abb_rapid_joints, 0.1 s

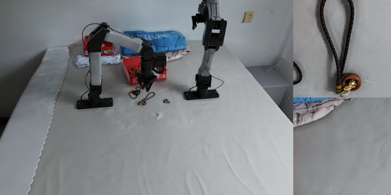R joints -13 78 99 -84 -7 -11, 277 -353 301, 47 2 -88, -1 -100 -2, 92. L joints -91 96 70 -66 0 -44, -4 22 83, 0 3 -100, -73 -68 -2, 32. Camera -1049 153 856, 78 -10 -62, -13 -99 0
T_ROB_R: MoveAbsJ [-13.1,77.6,98.7,-84.1,-7.1,-10.6], vmax, fine, tool0;
T_ROB_R: g_MoveTo 92.1;
T_ROB_L: MoveAbsJ [-90.8,95.8,70.4,-66.2,0.2,-43.7], vmax, fine, tool0;
T_ROB_L: g_MoveTo 31.9;

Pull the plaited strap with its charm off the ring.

T_ROB_R: g_MoveTo 92.2;
T_ROB_L: MoveAbsJ [-90.2,95.8,68.3,-63.6,0.2,-43.7], vmax, fine, tool0;
T_ROB_L: g_MoveTo 26.6;
